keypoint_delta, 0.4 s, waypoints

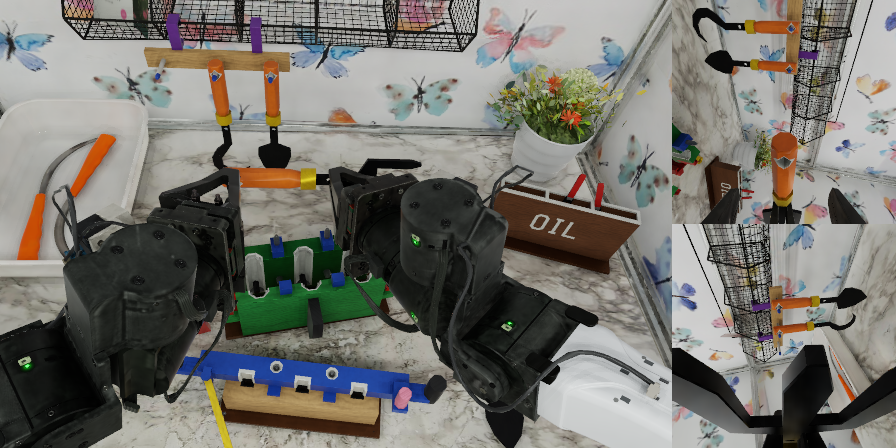R 30 399 352, -45 20 87, 0 98 -22, 12. L -80 389 306, 22 21 95, -1 -98 21, 59. Camera 698, 5 80 60, 100 -6 0

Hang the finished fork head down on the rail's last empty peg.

R500499501498510497498486503 L507510533502490500503500501
